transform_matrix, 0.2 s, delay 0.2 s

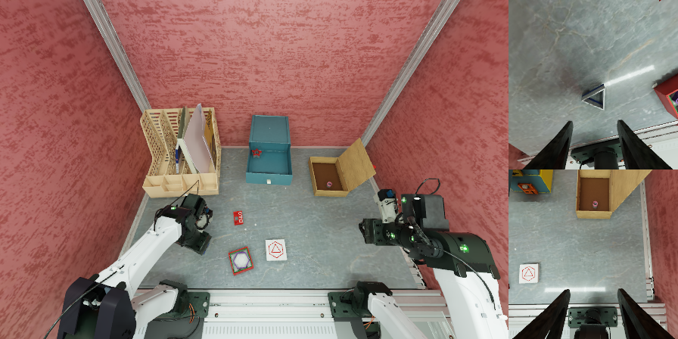R 179 -310 235, 51 -1 -86, 0 -100 1, 63. L 178 264 68, 1 -1 -100, -38 -92 1, 63. Camera -47 59 799, 63 -1 -78, 0 -100 1
right matrix: 0.862 0.005 0.506 0.179 0.009 -1.000 -0.006 -0.310 0.506 0.010 -0.862 0.235; gripper: 0.063
left matrix: 0.925 -0.380 0.009 0.178 -0.380 -0.925 -0.010 0.264 0.012 0.005 -1.000 0.068; gripper: 0.063

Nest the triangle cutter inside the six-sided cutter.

right matrix: 0.862 0.004 0.506 0.179 0.008 -1.000 -0.006 -0.310 0.506 0.009 -0.862 0.235
left matrix: 0.933 -0.360 0.019 0.189 -0.360 -0.933 -0.006 0.263 0.020 -0.001 -1.000 0.039; gripper: 0.064
